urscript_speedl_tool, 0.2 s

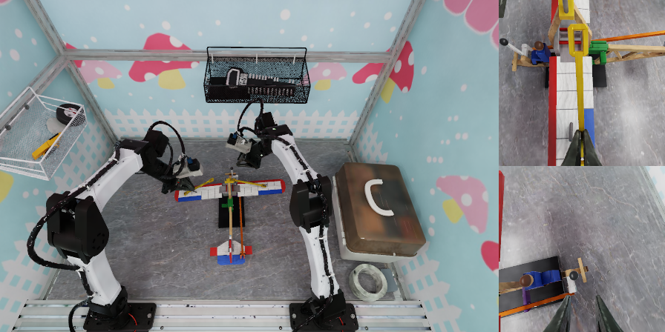R -30 731 608, -66 74 14, 18 -3 98, 25. L -192 712 474, 64 77 0, 5 -5 -100, 4. Camera 883, 1 78 63, 100 -1 0

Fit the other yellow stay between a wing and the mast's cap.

speedl(in_tool([-0.003, 0.003, -0.004, -0.01, 0.01, 0.02]), a=5) # right
rq_move(189) # right
speedl(in_tool([0.000, 0.001, -0.003, 0.01, 0.00, 0.03]), a=5) # left
rq_move(255) # left
